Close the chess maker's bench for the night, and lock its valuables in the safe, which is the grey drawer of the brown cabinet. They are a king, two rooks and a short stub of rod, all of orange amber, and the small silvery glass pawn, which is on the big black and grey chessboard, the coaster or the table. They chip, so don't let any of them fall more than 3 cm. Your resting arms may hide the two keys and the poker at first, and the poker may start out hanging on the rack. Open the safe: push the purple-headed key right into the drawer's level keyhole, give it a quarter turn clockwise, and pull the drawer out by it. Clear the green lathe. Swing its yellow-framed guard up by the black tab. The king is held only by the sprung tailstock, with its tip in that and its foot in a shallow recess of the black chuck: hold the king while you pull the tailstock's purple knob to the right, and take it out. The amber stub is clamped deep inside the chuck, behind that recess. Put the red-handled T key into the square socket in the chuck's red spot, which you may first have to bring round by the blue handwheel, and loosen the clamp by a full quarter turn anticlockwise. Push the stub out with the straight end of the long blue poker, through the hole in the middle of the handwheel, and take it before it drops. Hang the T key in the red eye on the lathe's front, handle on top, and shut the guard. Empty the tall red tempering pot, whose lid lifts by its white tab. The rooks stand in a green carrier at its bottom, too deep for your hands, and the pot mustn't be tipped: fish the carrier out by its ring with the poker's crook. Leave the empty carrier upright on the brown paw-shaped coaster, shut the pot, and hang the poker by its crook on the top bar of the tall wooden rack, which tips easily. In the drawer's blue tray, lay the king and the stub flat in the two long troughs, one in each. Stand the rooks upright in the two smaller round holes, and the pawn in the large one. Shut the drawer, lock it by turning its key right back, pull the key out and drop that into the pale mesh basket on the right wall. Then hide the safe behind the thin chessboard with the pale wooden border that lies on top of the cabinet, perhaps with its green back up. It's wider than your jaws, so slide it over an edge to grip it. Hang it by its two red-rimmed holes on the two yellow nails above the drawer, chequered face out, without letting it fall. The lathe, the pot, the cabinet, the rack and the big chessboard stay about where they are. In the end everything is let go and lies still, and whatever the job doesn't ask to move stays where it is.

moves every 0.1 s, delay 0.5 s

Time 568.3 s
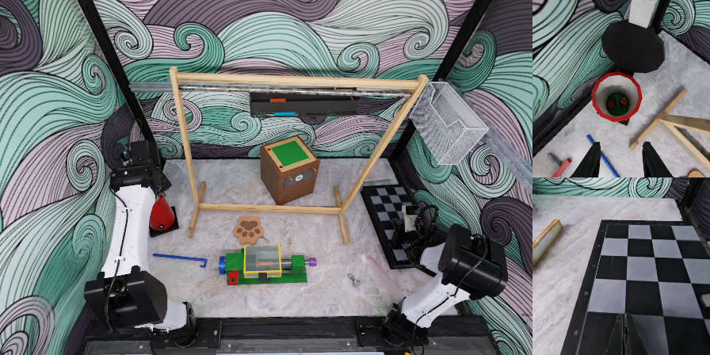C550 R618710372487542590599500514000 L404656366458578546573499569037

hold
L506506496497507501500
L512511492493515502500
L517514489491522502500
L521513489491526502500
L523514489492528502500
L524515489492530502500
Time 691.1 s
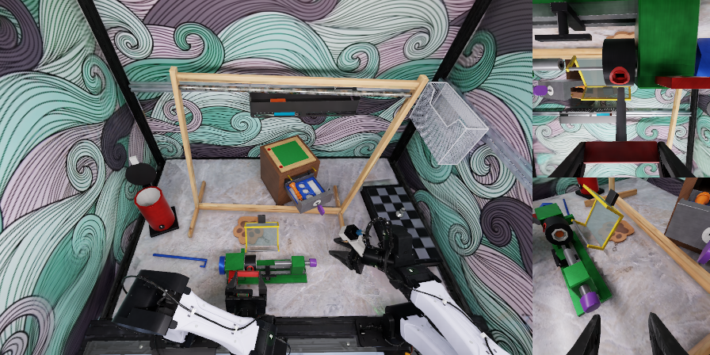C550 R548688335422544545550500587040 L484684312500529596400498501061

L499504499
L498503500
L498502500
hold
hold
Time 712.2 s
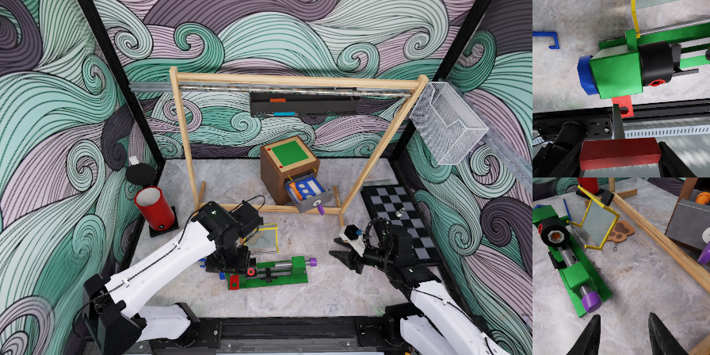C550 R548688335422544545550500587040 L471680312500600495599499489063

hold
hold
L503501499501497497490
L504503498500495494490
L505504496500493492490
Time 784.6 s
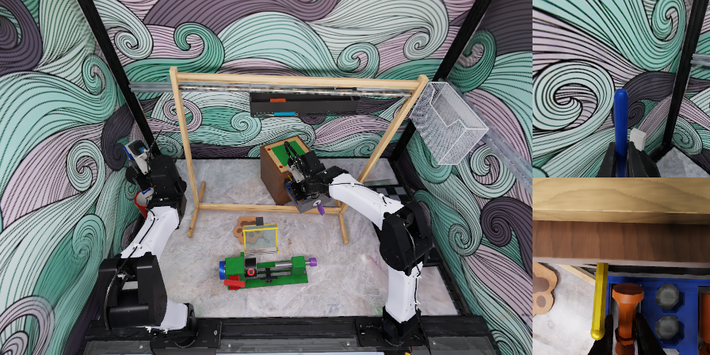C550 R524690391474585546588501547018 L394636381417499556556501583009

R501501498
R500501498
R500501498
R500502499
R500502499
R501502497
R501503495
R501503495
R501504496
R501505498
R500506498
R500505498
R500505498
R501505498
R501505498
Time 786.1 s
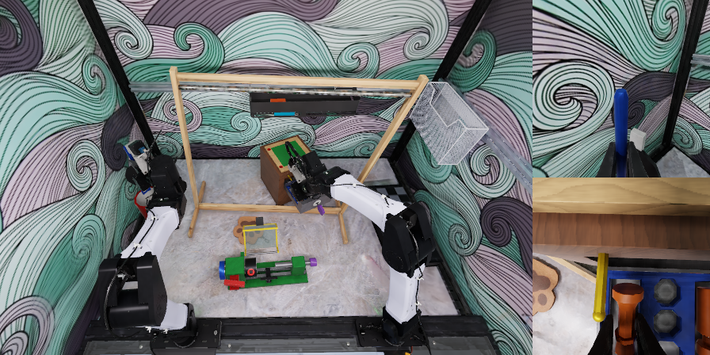C550 R525689390474584547588502547018 L394636381417499556556501583009

R501505498
R501505498
R501505498
R501505498
R501505499
R501505499
R501505498
R501505498
R501505499
R501503498
R501501498
R501501498499500499514
R501501499499500499507
R500501498
R498501497
R498501497
R498501498
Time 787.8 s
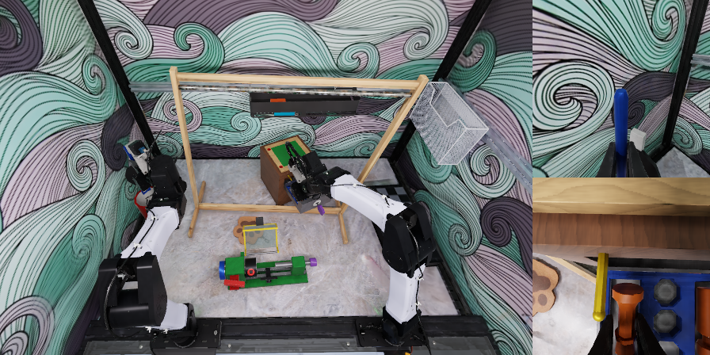C550 R525689390474584547588502547020 L394636381417499556556501583009

R498501498
R499501498
R499501498
R499501498
R499501498
R499501498
R499501498
R498501498
R499502499
R498501499
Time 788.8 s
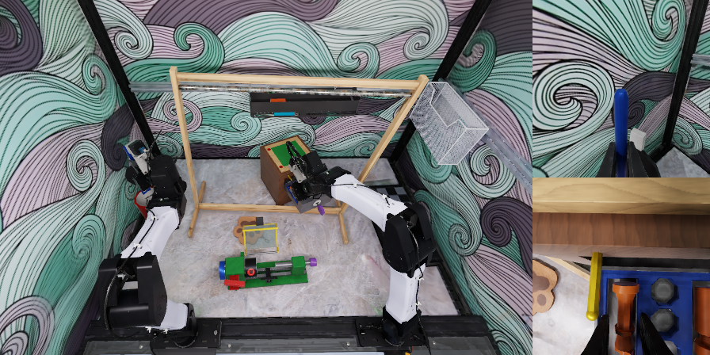C550 R526689390474584547589502546025 L394636381417499556556501583009

R498501499
R499502499
R499502499
R499502500
R499502500
R499502500
R500491497
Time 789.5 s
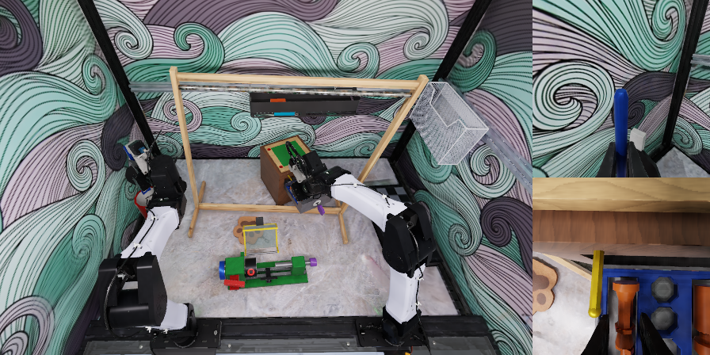C550 R526689390475585547589501546025 L394636381417499556556501583009

R502481494
R503471491
R504463491
R505451489503501502500
R505440488505502503500
R491446485507506505500
R477454486509510507500
R464460489512513509500
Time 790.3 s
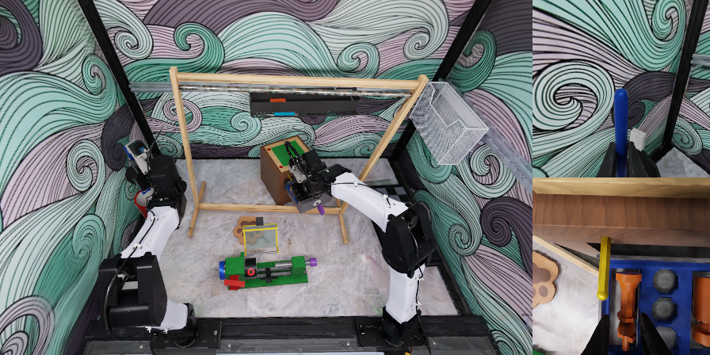C550 R526688387476587543588501547025 L394636381417499556556501583009

R451466487511514512500
R440471481509512516500
R428477475507511519500
R447478493509512518500
R460478508511518516500
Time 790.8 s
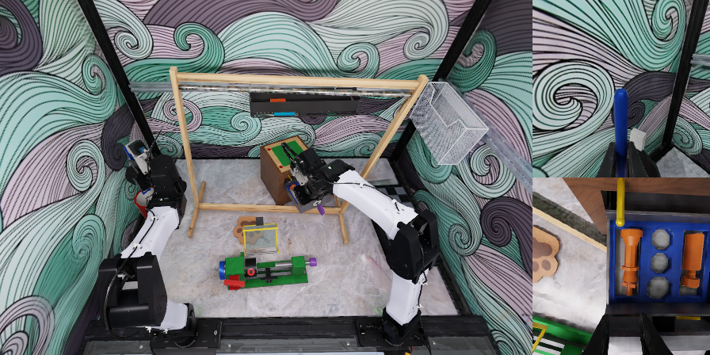C550 R529681377491592539590491542024 L394636381417499556556501583009

R464477512513521515500
R457476509514521515500
R457476506513517515500
R462477509512516515520
R468476514512516515520
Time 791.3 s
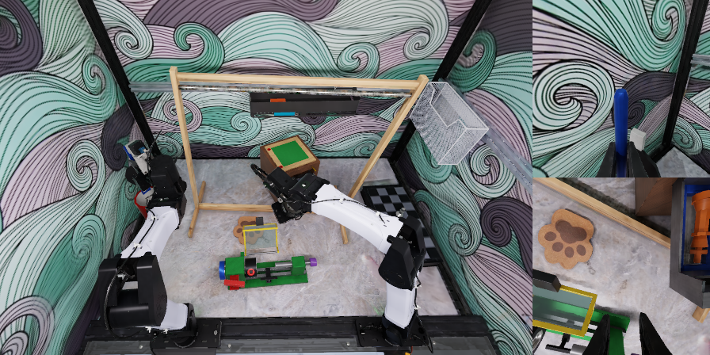C550 R513682360493593535593493537024 L394636381417499556556501583009

R469477515513516515510
R469478514512514514500
R470478515512512514500
R473478518512511515500
R475478518512510515500
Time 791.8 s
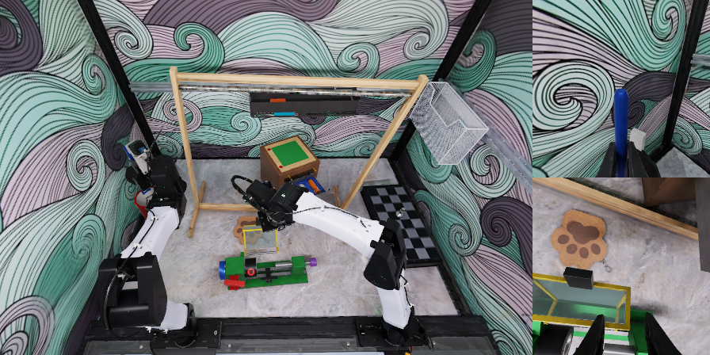C550 R504683354498593538596492526038 L394636381417499556556501583009

R475477518512510515500
R472477519512509515500
R472478518512509515500
R475479519511508515500
R478479520511507515500
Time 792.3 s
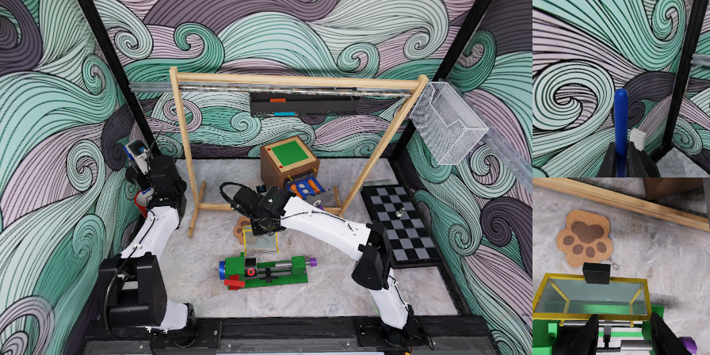C550 R499683350502592539598490518043 L394636381417499556556501583009

R479479522511507516500
R479478523511506516500
R479478523512506516500
R478478523512505516500
R479479522511505515500
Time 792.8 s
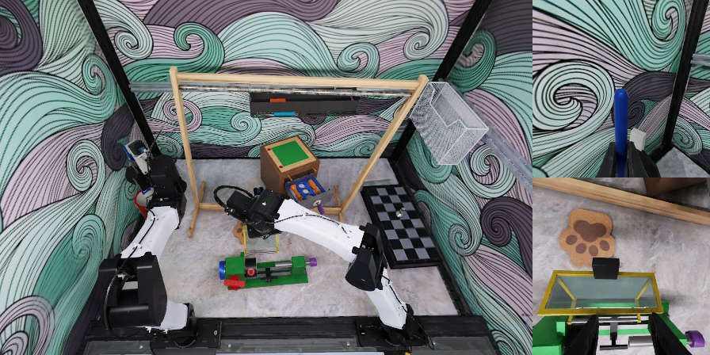C550 R497683348504592539598489515043 L394636381417499556556501583009

R480480520509504514500
R483483516508502512500
R486490511505501509500
R491495508503500506500
R494496505502500504500
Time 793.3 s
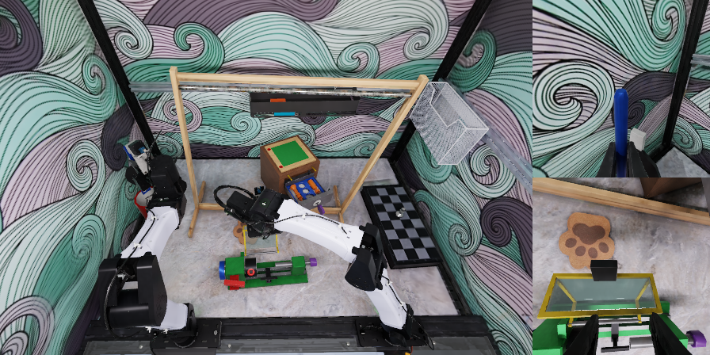C550 R496683349504591541599490512043 L394636381417499556556501583009

R497497502
R499498500
hold
R501499498
R501499498
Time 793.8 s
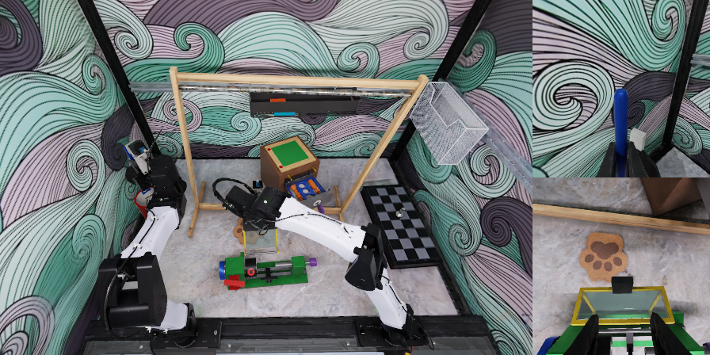C550 R492679353496588547600499509043 L394636381417499556556501583009

R501499498
R501499498
R501500498
hold
hold
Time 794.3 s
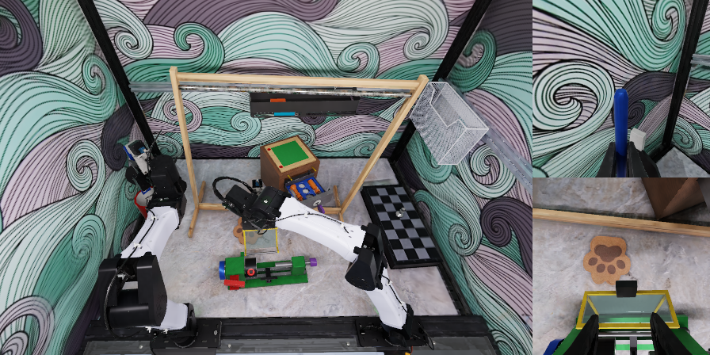C550 R491679354495587548600501509043 L394636381417499556556501583009

hold
R501509504
R501516508
R499522511
R496522514
R493522515
R492522515
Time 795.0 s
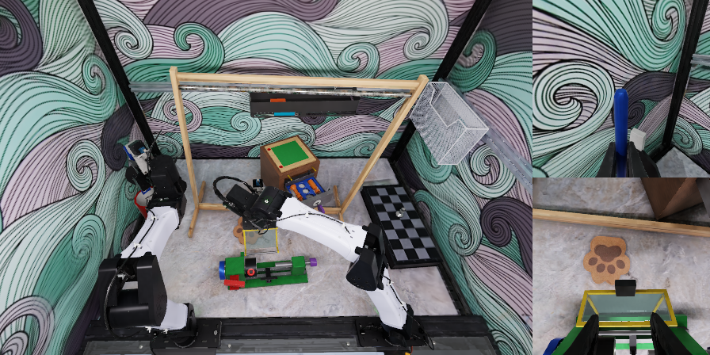C550 R491678354495587548600501509043 L394636381417499556556501583009

R492516511
R492511507
R492508504
R493507502
R494508501498499500495
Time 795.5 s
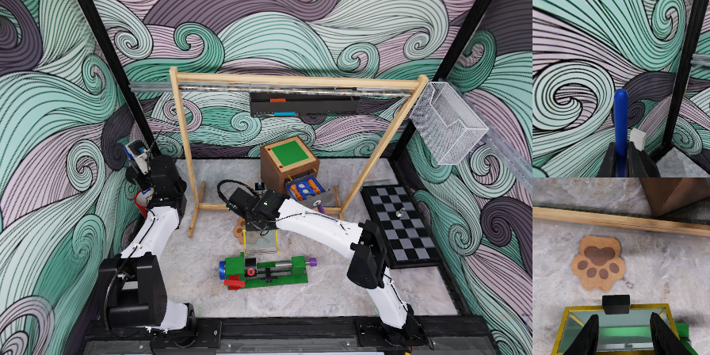C550 R493686357497588548600499508043 L394636381417499556556501583009

R496508500498499500495
R497508500498499500492
R497507501499499499492
R498506501499500499492
R499504501499500499492
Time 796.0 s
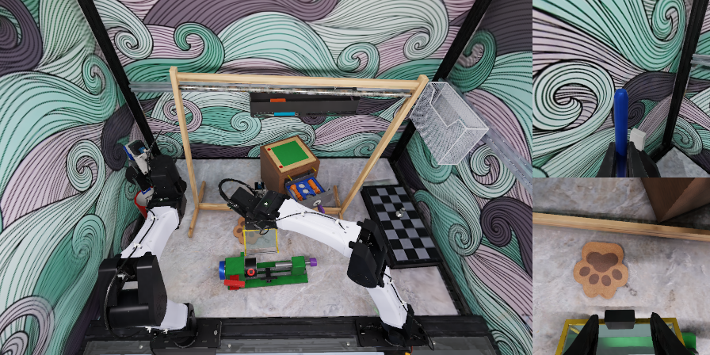C550 R492688359495587549600501508042 L394636381417499556556501583009

R499499500500500500492
R501496500501500501492
R501495500501500500492
R501496500501500500495
R501496500501500500495
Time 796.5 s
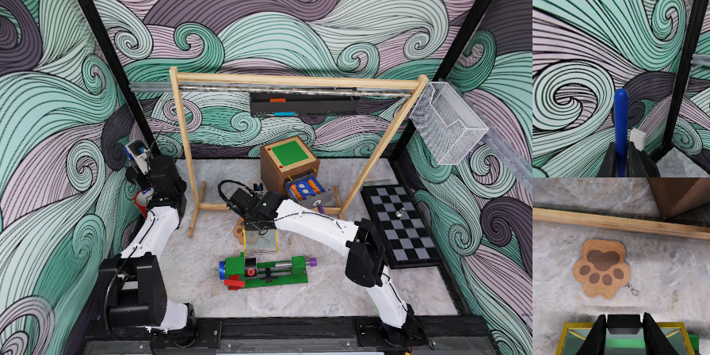C550 R491691359495588547600500509027 L394636381417499556556501583009

R502489495500500500506
R502482490
R503472478
R505462469499500500500
R506460457
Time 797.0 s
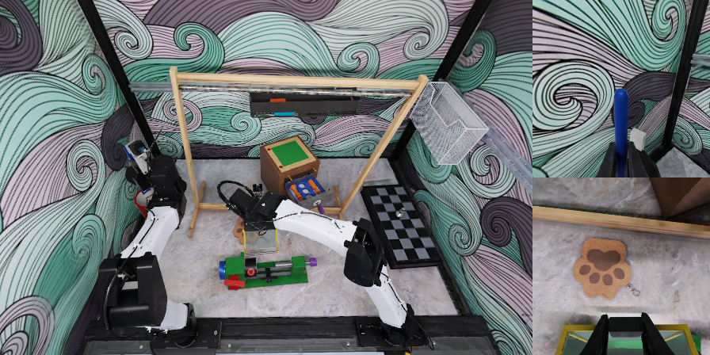C550 R491691359495588547600500509026 L394636381417499556556501583009

R507459446498500500500
R507464447
R507473443496498501500
R507482441495498500500
R506488445495497500500
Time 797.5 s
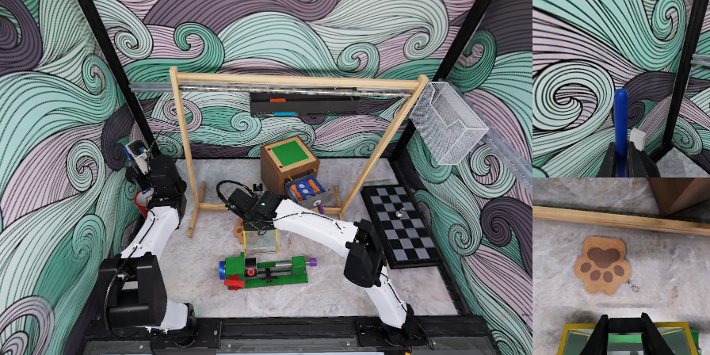C550 R491688357496588547600500508026 L394636381417499556556501583009

R506496442494497499500
R507504441494497499500
R507507444493497499500
R506516443492497499500
R506524444492498498500
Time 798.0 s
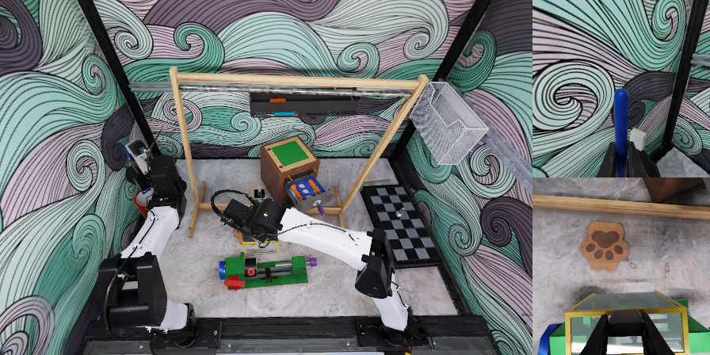C550 R492679343496587548600501506026 L394636381417499556556501583009

R505525450491498498500
R505529455491499498500
R504531462491500498500
R504533465491500498500
R503533469491500498500
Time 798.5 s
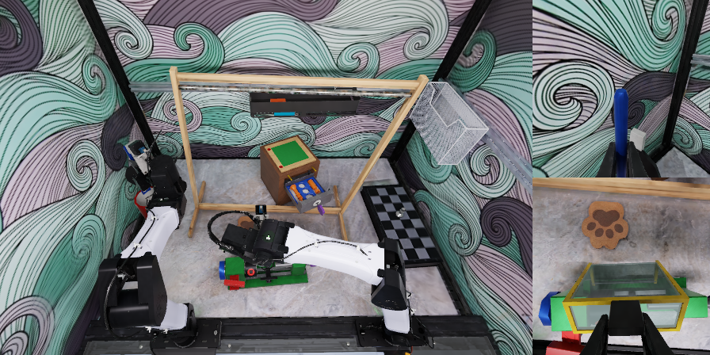C550 R494678328495587549600502508026 L394636381417499556556501583009

R503532474491501498500
R502533477491501498500
R502533479491501498500
R503533481491501498500
R503532484492501498500
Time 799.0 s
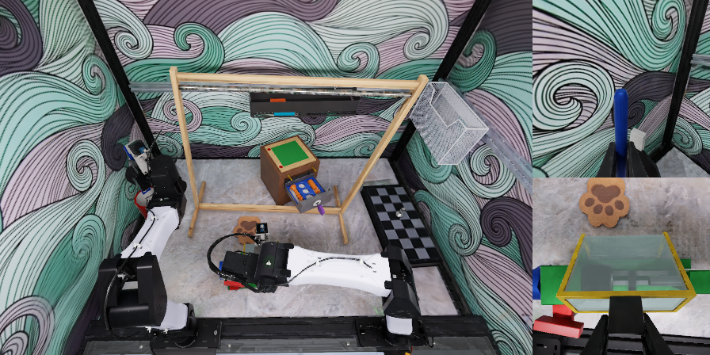C550 R494683318494587549600501509026 L394636381417499556556501583009

R503530486493500498500
R502527488494500498500
R502525490494501498500
R502523492495501498500
R502521493496501498500
